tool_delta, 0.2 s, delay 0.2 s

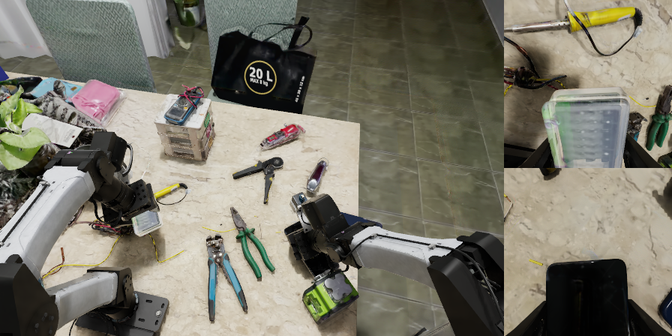R 139 760 343, -20 87 45, 90 -1 43, 75. L -261 660 357, 19 97 14, 90 -23 37, 63. Camera 778, 0 80 60, 100 0 0

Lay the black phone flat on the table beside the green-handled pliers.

R521498493502506500459 L500500500500500500460
